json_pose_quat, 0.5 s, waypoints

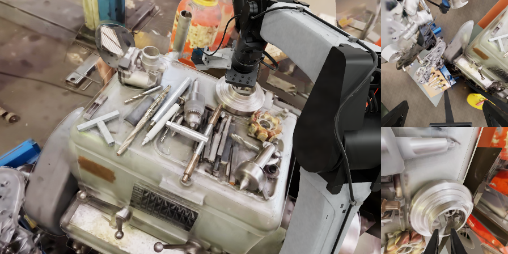R 472 -345 108, 28 -25 -93, 83 -42 37, 17. L 270 270 304, 46 -2 -89, -1 -100 2, 94. Camera 68 -11 558, 51 -31 -80, -29 -94 18
{"right": {"position": [0.472, -0.345, 0.108], "rotation": [0.183, 0.841, 0.505, 0.057], "gripper": 0.017}, "left": {"position": [0.270, 0.270, 0.304], "rotation": [0.012, 0.971, 0.000, 0.237], "gripper": 0.094}}

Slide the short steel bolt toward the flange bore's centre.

{"right": {"position": [0.481, -0.372, 0.099], "rotation": [0.203, 0.809, 0.550, 0.045], "gripper": 0.016}, "left": {"gripper": 0.095}}
